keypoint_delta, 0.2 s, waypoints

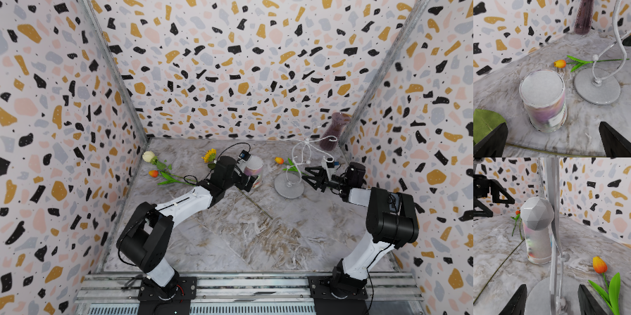R 331 730 535, -88 12 46, 47 7 88, 53. L 62 703 522, 58 43 70, 77 1 -64, 97. Camera 885, 2 76 65, 100 -3 0

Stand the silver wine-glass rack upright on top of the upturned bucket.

R478496502508483531517472516 L492493447466473579418474514
